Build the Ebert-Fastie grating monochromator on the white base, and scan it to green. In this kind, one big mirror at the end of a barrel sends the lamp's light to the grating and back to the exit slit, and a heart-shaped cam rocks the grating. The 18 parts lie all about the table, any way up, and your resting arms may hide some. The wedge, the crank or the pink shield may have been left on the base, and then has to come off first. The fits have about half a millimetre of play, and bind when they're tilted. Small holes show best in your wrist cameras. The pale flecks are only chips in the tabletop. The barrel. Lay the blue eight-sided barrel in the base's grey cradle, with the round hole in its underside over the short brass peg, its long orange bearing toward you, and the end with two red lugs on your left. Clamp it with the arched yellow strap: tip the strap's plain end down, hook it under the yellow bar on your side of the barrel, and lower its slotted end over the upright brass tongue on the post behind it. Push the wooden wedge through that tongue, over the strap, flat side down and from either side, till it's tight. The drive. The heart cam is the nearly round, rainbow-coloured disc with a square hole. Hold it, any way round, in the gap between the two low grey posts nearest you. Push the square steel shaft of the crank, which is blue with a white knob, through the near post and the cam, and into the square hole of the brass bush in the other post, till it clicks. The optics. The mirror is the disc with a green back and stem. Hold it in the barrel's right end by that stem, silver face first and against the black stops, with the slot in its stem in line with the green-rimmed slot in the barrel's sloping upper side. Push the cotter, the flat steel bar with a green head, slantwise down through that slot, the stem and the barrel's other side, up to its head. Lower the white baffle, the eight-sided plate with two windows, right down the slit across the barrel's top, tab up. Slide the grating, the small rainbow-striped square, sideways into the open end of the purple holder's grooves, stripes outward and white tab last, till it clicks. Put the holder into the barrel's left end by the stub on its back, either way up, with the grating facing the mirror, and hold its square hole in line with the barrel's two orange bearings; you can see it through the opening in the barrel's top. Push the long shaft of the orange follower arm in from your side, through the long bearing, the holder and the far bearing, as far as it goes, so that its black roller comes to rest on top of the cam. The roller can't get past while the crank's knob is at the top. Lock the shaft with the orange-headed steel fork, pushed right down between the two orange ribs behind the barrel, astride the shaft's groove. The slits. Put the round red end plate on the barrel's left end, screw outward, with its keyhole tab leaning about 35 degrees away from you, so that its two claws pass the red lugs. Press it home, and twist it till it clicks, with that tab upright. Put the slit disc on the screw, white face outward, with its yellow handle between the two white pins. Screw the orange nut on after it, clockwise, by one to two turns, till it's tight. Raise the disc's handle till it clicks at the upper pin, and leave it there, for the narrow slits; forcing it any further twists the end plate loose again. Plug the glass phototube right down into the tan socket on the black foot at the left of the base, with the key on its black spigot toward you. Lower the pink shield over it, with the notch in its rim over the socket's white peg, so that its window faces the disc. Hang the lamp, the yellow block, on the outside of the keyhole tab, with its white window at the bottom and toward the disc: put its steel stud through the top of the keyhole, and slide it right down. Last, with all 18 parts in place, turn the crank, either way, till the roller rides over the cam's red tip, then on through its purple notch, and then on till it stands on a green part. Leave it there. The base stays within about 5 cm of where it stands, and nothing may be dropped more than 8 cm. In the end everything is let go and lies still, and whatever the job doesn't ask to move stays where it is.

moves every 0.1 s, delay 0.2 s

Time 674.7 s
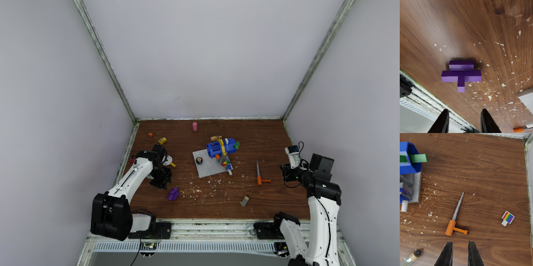C550 R595672340492569572599498512019 L458703329522597490544500590037

R495492503503497501500 L503507493
R495492503503497501500 L503505493
R496493503503498500500 L503502493
R498493502503498500500 L502499493
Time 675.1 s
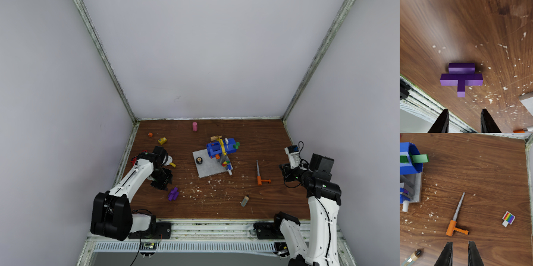C550 R594672340491569572599499513019 L458706329522597490543499590037

R499493502 L501498493497499500500
R499493502 L501498492497499500500
R500494502 L501498492497499500500
R500494502 L501498492497498500500
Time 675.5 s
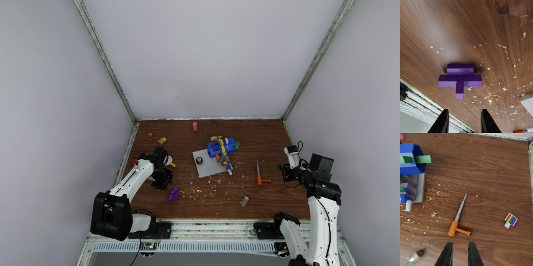C550 R593672340489568572599500515019 L459706329522597491543499590037

R501494502 L500498492497498500500
R501494502 L500498492497499500500
R501494502 L500498492497499500500
R501494502 L500498492497499500500
R501494502 L500498492497499500500
R501494502 L500498492497499500500
R501494502 L500498492497499500500
R501494502 L500498492497499500500
R501495501 L500498492497499500500
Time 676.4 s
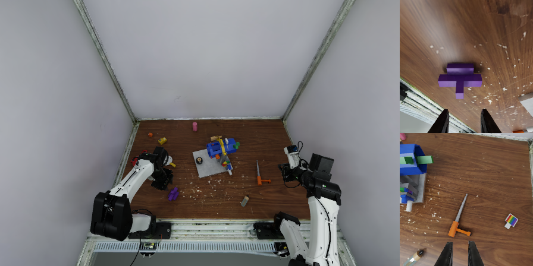C550 R593672340489568572599500515019 L459706329522597491542499591037

R500498501 L500499494
L500500495
L500500497
L500500497
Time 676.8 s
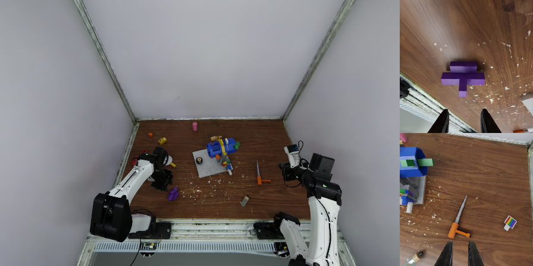C550 R593671340489567574599499516019 L459706328523597489542500591037

L500500498
L500500498
L500500498
L500500498
L500500498
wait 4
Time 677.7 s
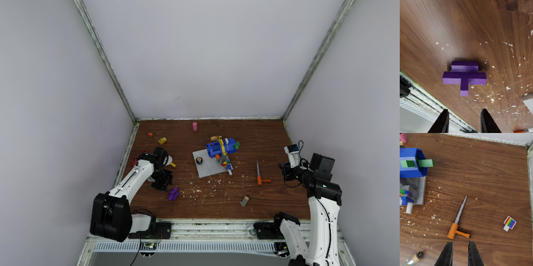C550 R593670340489567574599499516019 L459706327523597489542501591037

hold
L503508499
L505516497
L507522497500501499500
L508522502
L507516507504500498500
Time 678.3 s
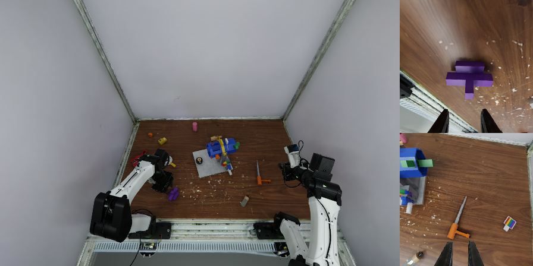C550 R593670340489567574599499516019 L459708324522597486542504591037

L507514509504500499500
L506513508503499499500
L505513507
L504512506
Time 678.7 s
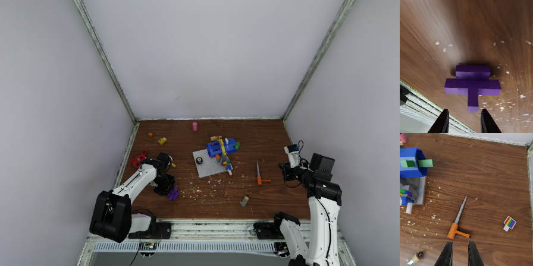C550 R593670340489567574599499516019 L461713323523596486543503590037

L503510507
L503510507
L504511506
L503510505
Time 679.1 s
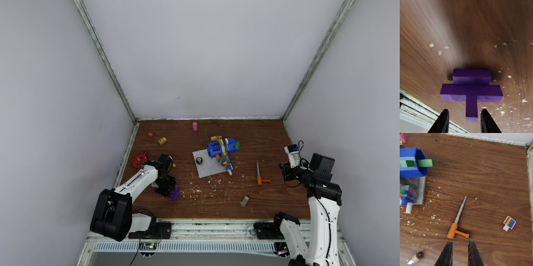C550 R593670340489567574599498515019 L462716323523596487542502590037

L503507505
L502505506
L502504505
L501504504
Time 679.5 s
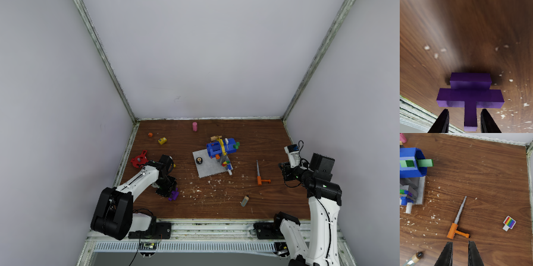C550 R593670340489567574599498515019 L462718324523596487542502591037

L501504504
L501504504
L501503504
L501503503
L501503503
L501503503
L501503504
L501503503
L501503503
L501503503
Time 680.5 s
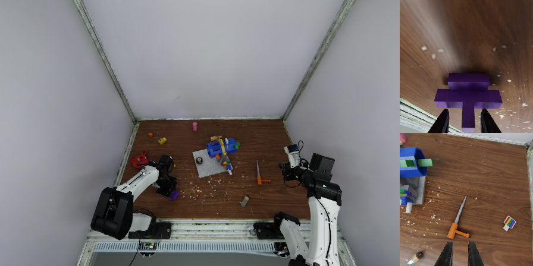C550 R593670340489567574599499515019 L462718324523597488542502591037

L501502503
L500502503
L501502502
L500502502
L500502502
L500502502
L500502502
L500502502
L500502502
L500502502
L500501502
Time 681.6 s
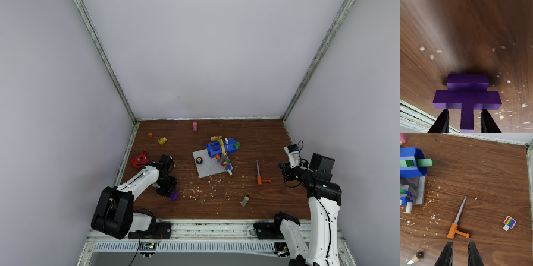C550 R593670340489567574599499515019 L463718324523597488542501591037

hold
L500500501501500500463
L500500501501500500463
L500500500500500500485
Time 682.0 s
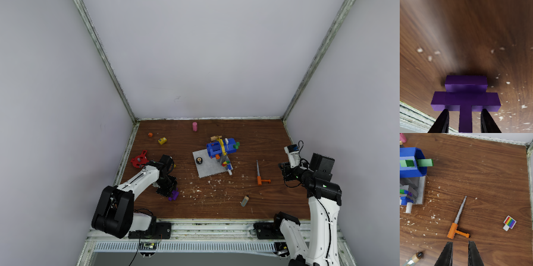C550 R593670340489567574599499515019 L463719325523597488542501591026

L500500500500500500490
L500500500500500500490
L500500500500500500490
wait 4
R510499503494505502522 L500491500
R520498506488510504522 L500482500
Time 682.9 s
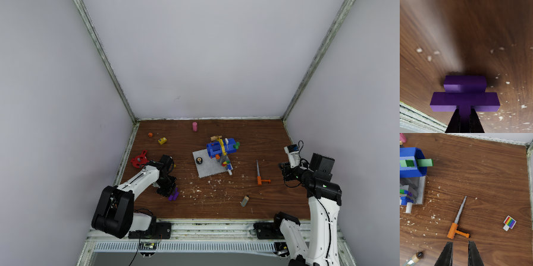C550 R593670340489567574599499515019 L463719325523597488542501591012

R528502511482514506511 L500474500
R531507514480516507500 L500467502
R529515511480516506500 L503462511508504499490
R528518509480516506500 L504460518513507499490
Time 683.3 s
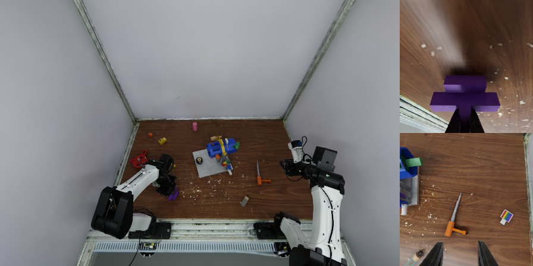C550 R599671344493574566600504506040 L463716325523596488542501591012

R521513505485513504500 L504468516513508499490
R522513505485513503500 L504468520516510499490
R525516506484514503500 L504467522518512499490
R530524509481516503500 L505461528523513499490
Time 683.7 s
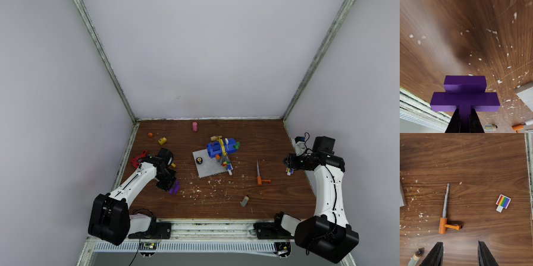C550 R607678348496586550599511490040 L465706330526597497546491589012

R532530509479517503500 L506457531526514499490
R522520503484512502500 L505467524521511500490
R521520502485512501500 L504466524521511501490
R522522501484513500500 L504464525522512501490
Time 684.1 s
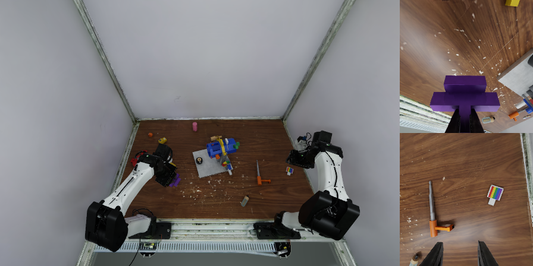C550 R615686353498594534596511474040 L466697335528595510554475581012

R520520502486511500500 L503465524521510501490
R521527500484511501500 L503460525523511501490
R522528499483512500500 L503458525524511501490
R520524499485510500500 L503460524523510501490
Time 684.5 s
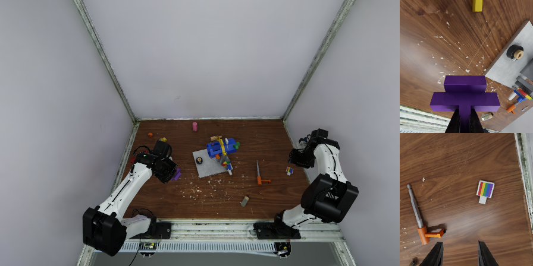C550 R621694354500598520593507463040 L467691339529593521561465571012

R517528497485510500500 L502454525526511501490
R516529496487509499500 L501449525528512502490
R512532497490507499500 L499442525531513503490
R509536498494504499500 L498438525533513504490
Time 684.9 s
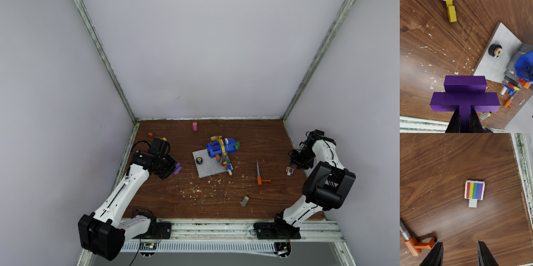C550 R627704355501600507588503453040 L468683343532589532567455559012

R505525497496502499500 L495437523534513506490
R503516496497501500500 L492437521534512507490
R503507498 L489437519534512509490
R501505496497501501500 L488436516534512510490
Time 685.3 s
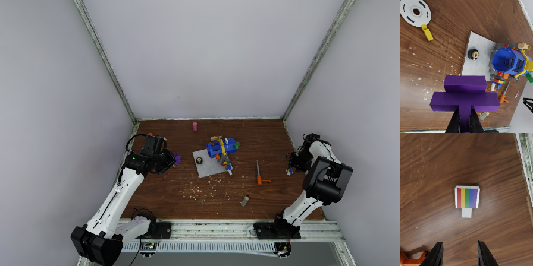C550 R629712356502600502586500450040 L467671347535581547575446538012

R500505494496500501500 L486437513533512512490
R499505493495500501500 L485438511533511513490
R499505493495500501500 L482441508532511515490
R499505492495500502500 L481443505532511517490
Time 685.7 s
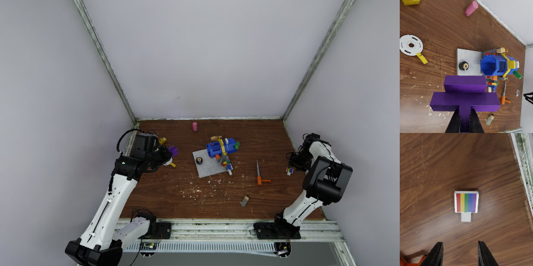C550 R629713357503600504586499449040 L464659349535571561582446516012

R499505493495500502500 L479449501530511520490
R498505493495500502500 L478453499529512522490
R498505493495500502500 L476463496525512524490
R498505493495500502500 L475470494522512525490
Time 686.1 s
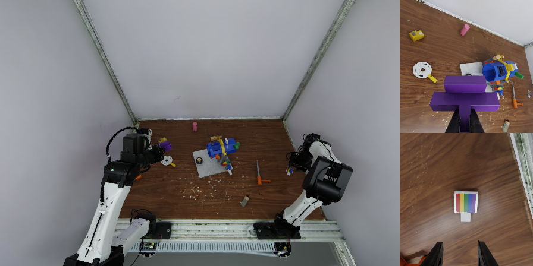C550 R630713357503600504586499449040 L457650349530563572591458499012

R498505493495500502500 L475487491516513526490
R498505493495500502500 L475501488511513526490
R499504493496500501500 L483505490508512521490
R500501495 L489517492504511517490
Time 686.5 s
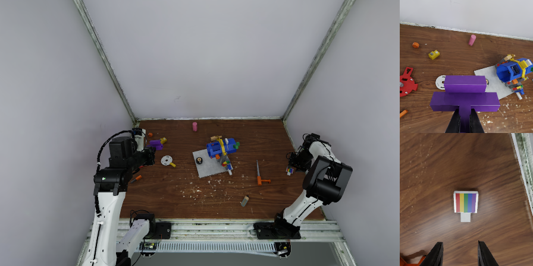C550 R629713356502600502586499449040 L447647347523558578597479487012

R500499497 L492521494502511513490
R500499498 L491526495500509512490
R500499498 L493517497502508509490
R500499498 L498512499504507507490
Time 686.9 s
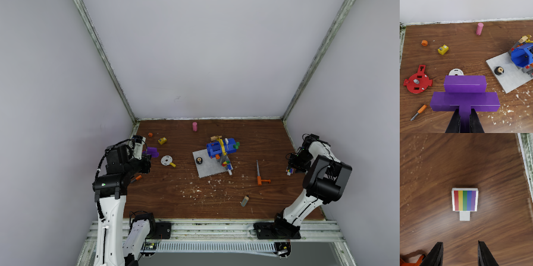C550 R629714355502600500586499449040 L442656343519564575598493481012

R500499498 L499508502505506505490
L500507504506504504490
L499502507507503504490
L499498508508503503490
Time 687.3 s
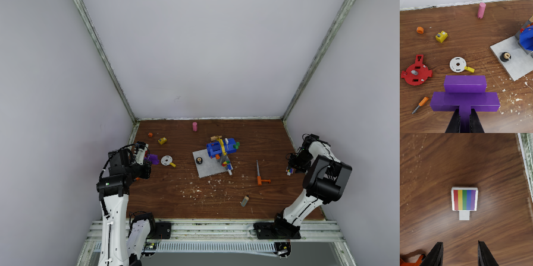C550 R629714355502600500586498449040 L440666340520570569597496476012

L498494509509502503490
L498493510509502503490
L498492510509502503490
L498492510509502503490
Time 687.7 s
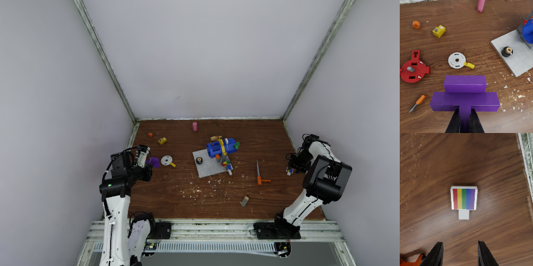C550 R629714355502600499586498449040 L440671340520571567597496475012

L498492509509502503490
L498490509509502503490
L498487509509502503490
L498485510510501503490
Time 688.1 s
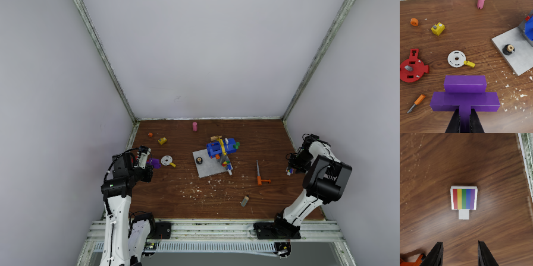C550 R629714355502600499586498449040 L440674340520572567597496475012

L498485509510501503490
L498485509509501502490
L498485509509501502490
L498485509509501502490
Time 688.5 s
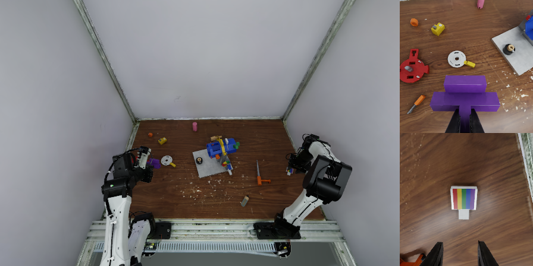C550 R629714355502600499586498449040 L440674340520572567597496475012

L498485509509501502490
L498485509509501502490
L498485509509501502490
L498485509509501502490
L499486507508501502490
L500490505506501502490
L500493503503501501490
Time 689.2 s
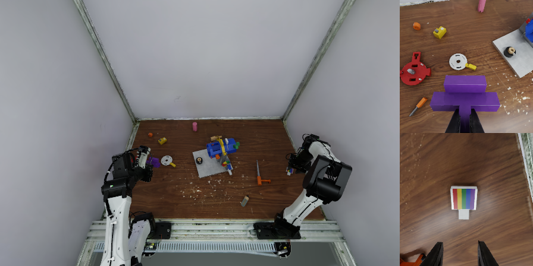C550 R629714355502600499586498449040 L440673341520569569597498474012

L500496502
L501496501
L500496501
L500496502
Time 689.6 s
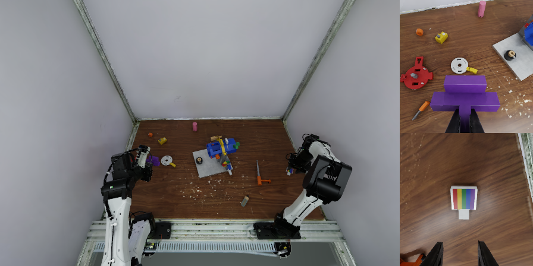C550 R629714355502600499586498449040 L440671342519567571597500474012

L500496502
L500496501
L500496501
L500496502
L500496502
L500496502
L500496501
L500496501
R501507500 L500496502
R501515500 L500496501
R501523499 L500496501
R500527498 L500496501
R500524499 L500496501
R501521501 L500496501
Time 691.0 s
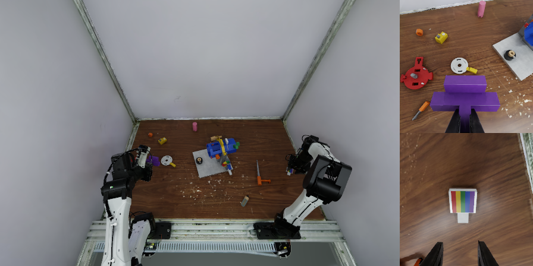C550 R629717354502600500586498449040 L440671342520567571596500474012

R501521500 L500497502
R500523499 L500497501
R499524497497499502500 L500497501
R498522497497499502500 L500497501
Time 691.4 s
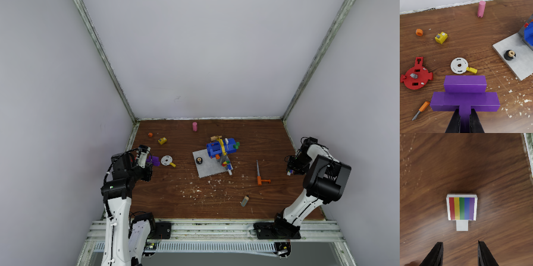C550 R630720355503600502586498449040 L440671342520567571596500474012

R498521497497499502500 L500496501
R498521497497499502500 L500497501
R498520497497499502500 L500497501
R497518496497499502500 L500498501
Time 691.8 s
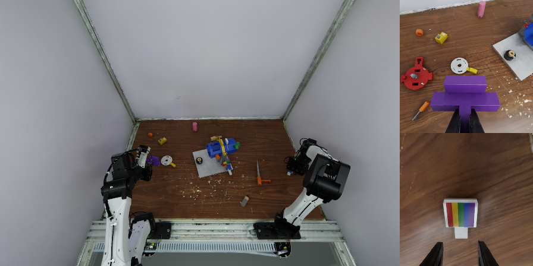C550 R630722355503600502586498449040 L440671342520567571596500474012

R497516496497499502500 L500498501
R497514496497498502500 L500498501
R497514496497499502500 L500498501
R497513496497499502500 L500498501
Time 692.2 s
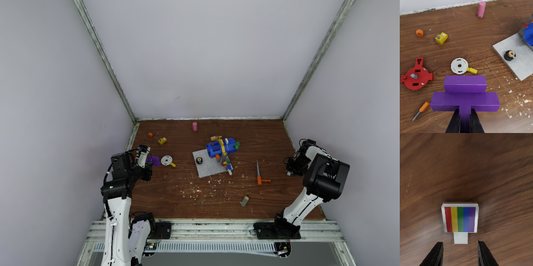C550 R630724355503600502586498449040 L440671342520567572596500474012

R497514495497499502500
R497514495496499502500
R496513495496499502500
R497513495497499502500
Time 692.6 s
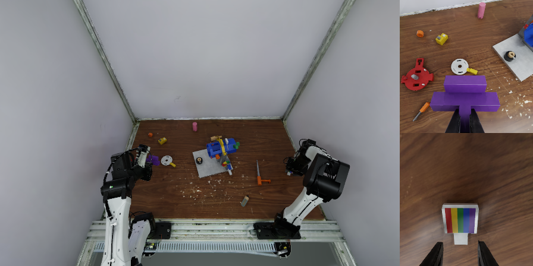C550 R630724356504600503586498449040 L440670342520567572596500474012

R497513495497499502500
R497513495496499502500
R497513495496499502500
R497512495497499502500
R497513495496499502500
R497512495496499502500
R497512495497499502500
R497512495497499502500
R497513495496499502500
R496513495496499502500
R496513495496499502500
R497512495497499502500
R497512495496499502500
R497512495496499502500
R497513495496499502500
R497513495497499502500
R497512495497499502500
R496513495496499502500
R497512495496499502500
R496512495496499502500
R496512495496499502500
R497512495497499502500
R497512495496499502500
R496512495496499502500
R496512495496499502500
R497512495496499502500
R497512495496499502500
R497512495497499502500
R496512495496499502500
R496512495496499502500
R496512495497499502500
R497512495496499502500
R496512495496499502500
R497512495497499502500
R497512495497499502500
R496512495496499502500
R496512495496499502500
R496512495496499502500
R497512495497499502500
R497512495497499502500
R497511496497499502500
R497509497497499502500
R497509497497499502500
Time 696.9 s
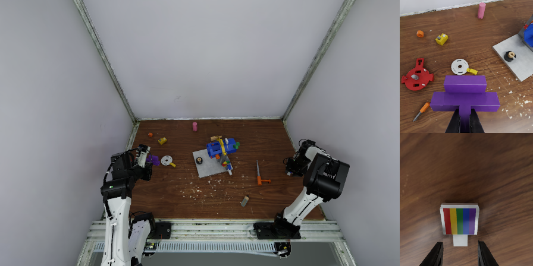C550 R630725355503600502586498449040 L440670342520567572596500474012

R498508497
R498507498
R498507498
R498507498
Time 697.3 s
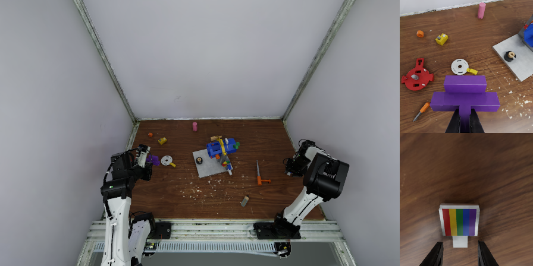C550 R630726355503600501586498449040 L440670342520567572596500474012

R498507498
R498507498
R498506498
R498506498
R498507498
R498506498
R498507498
R498506498
R498506498
R498507498
R498506498
R498506498
R498507498
R498507498
R498506498
R498506498
R498507498
R498507498
R498506498
R498507498
R498506498
R498507498
R498507498
R498506498
R498507498498499501467
R498507498498499501467
R498507498498499501484
R498507498
R498507498
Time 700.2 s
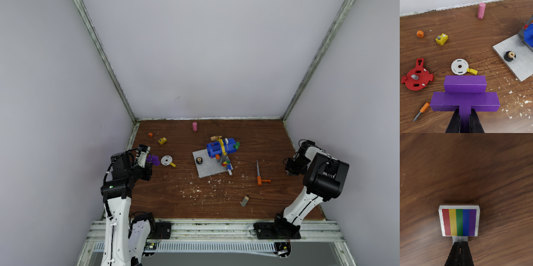C550 R630726355503600501586498449004 L440670342520567572596500474012

R498506498
R499506498
R499506498
R499506498
R499505498
R499505498
R499505498
R499505498
R499505498
R499505498
R499505498
R499505498
R499505498
R499505498
R499503498499500501537
R500500499500500500537
R501496500501500499520
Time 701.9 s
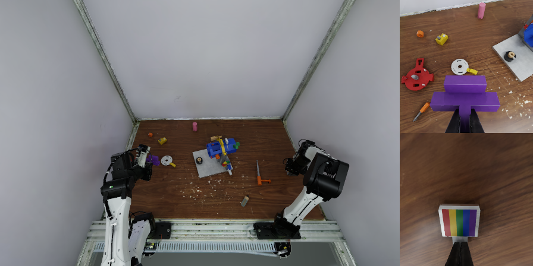C550 R630726355502600501586498449012 L440670342520567572596500474012

R502488502503500497500
R502488503503500497500
R502490502503500498500
R502492502
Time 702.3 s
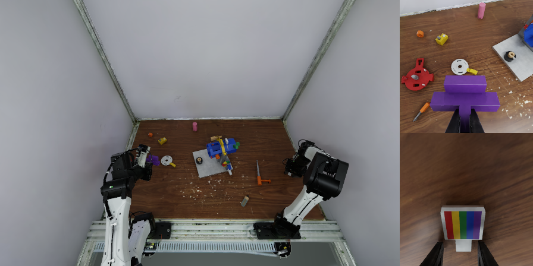C550 R630727354502600500586498450040 L440670342520567572596500474012

R501493501502500499500
R500494501
R500495501
R500495501
R500495501
R500495501
R500495501
R501494501
R501494501
R501494501
R500494501
R500494501
R500494501
R500494501
R500494501
R500495501
R501495501
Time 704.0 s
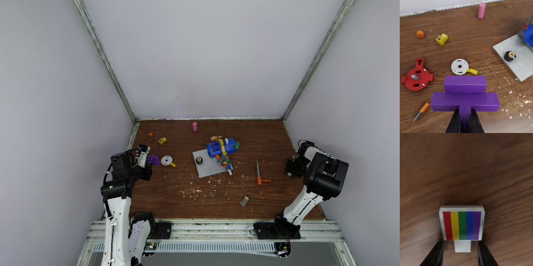C550 R630727354502600500586498450040 L440670342520567572596500474012

R501495502
R501495502
R501495503
R501486502501501500500
R500476502
R500467503
R500462504501501500500
